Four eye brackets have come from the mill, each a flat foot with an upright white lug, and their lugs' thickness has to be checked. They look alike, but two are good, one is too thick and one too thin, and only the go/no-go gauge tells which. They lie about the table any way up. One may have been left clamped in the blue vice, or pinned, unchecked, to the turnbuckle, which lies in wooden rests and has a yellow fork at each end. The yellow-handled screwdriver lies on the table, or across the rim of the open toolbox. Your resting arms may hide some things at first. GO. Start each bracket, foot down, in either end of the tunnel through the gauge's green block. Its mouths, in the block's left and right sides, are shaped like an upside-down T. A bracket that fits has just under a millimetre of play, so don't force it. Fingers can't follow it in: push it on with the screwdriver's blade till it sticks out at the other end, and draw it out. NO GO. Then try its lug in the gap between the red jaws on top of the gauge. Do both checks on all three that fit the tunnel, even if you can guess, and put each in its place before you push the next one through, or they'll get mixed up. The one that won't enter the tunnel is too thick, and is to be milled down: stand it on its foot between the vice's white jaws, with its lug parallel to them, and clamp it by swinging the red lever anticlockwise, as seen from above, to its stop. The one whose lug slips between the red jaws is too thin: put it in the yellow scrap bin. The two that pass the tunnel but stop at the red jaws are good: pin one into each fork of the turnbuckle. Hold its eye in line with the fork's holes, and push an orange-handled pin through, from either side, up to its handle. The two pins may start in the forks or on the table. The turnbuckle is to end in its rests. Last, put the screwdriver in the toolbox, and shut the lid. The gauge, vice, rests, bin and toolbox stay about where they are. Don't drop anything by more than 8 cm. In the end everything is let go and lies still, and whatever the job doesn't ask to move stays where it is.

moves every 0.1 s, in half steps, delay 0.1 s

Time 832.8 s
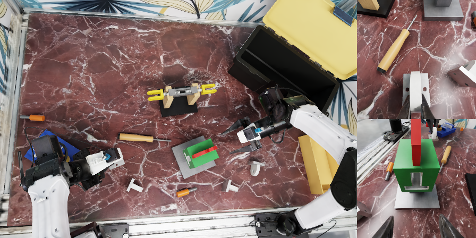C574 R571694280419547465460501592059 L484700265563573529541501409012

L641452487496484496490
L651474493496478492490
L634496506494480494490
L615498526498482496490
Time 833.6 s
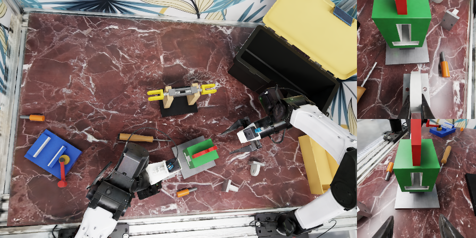C574 R571694280419547465460501592059 L522696256564575517534492406012

L530474547516490495490
L520472543518492495490
L514474539518492495490
L512476535516494495490
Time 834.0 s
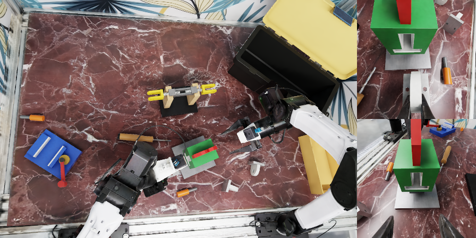C574 R571694280419547465460501592059 L525696258563575518536492407012

L512476533516496495490
L512476533516496495490
L511478529514496497490
L509484520510498496490
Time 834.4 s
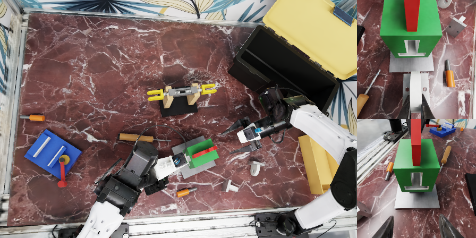C574 R571694280419547465460501592059 L526695261564574522537495407012

L503492512506498498490
L502498504
hold
hold
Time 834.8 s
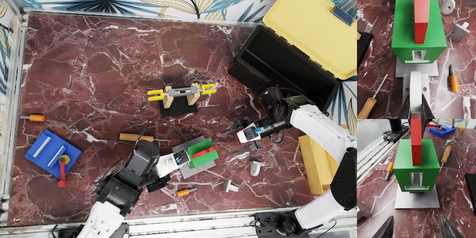C574 R571694280419547465460501592059 L527693263564572525538498408012

L498502496
L498502496
L498502496
L498502498
hold
L498502496
L498502498
hold
L498502498
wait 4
L508500498
L516500501502500498490
L522498503504498498490
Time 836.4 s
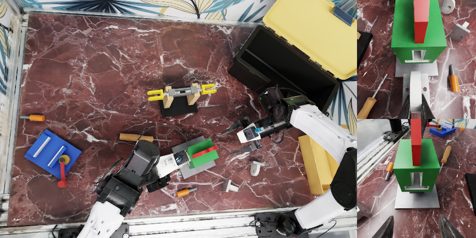C574 R571694280419547465460501592059 L527693262564572525538498408012

L524498507506498498490
L523502511506496498490
L521504515506494498490
L515504515506494498490
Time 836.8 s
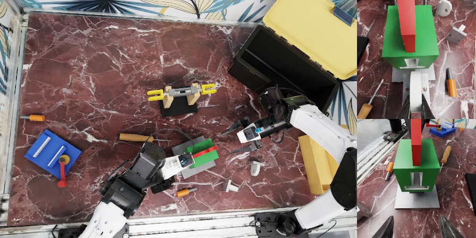C574 R571694280419547465460501592059 L530693262565572525537499407012

L509502512504494498490
L504502510504496500490
L502504508
L502506506
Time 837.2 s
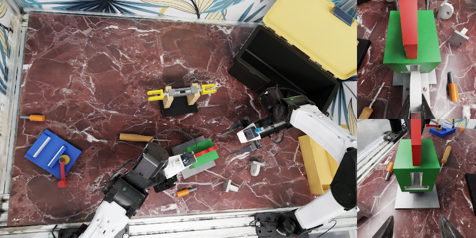C574 R571694280419547465460501592059 L532693263565571527538500408012

L502506506
L502504504
hold
hold
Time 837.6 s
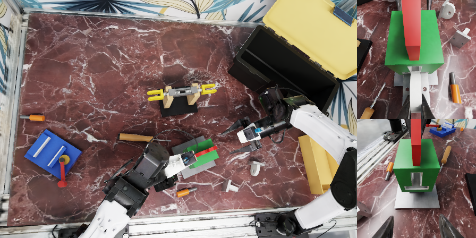C574 R571694280419547465460501592059 L532693264565571528539501408012

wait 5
L502498500
L502496500500500498490
L504492502
L506490504
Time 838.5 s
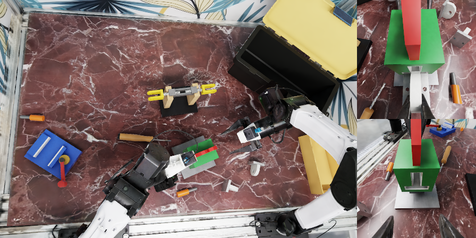C574 R571694280419547465460501592059 L532693264565571528539501408012

L510488506
L512486509
L517486511
L521482515
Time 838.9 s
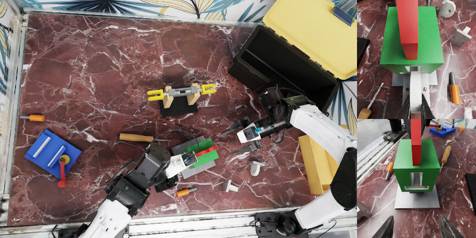C574 R571694280419547465460501592059 L532694263564572527539500408012

L519478517
L523476521506498494490
L529474521508500492490
L531472524508500492490
